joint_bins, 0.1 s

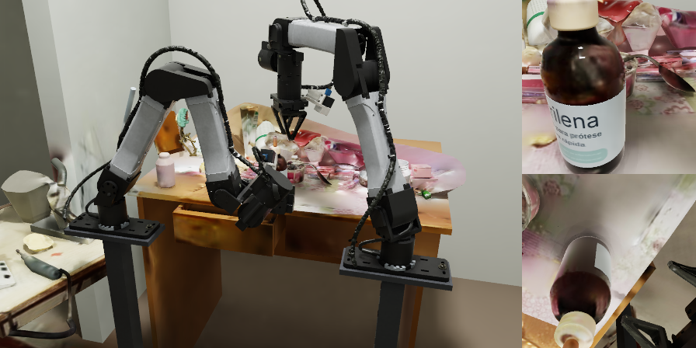R joints 46 117 118 -91 -1 105, 263 -35 178, -1 0 -100, -86 -52 1, 47. L joints -85 121 43 40 -81 -37, 196 -17 57, 100 -3 -9, -3 -100 -1, 85. Camera -869 -266 549, 89 24 -39, 26 -97 0

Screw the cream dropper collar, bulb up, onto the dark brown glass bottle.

128 128 128 128 128 128 130 127 124 130 112 128 117 232
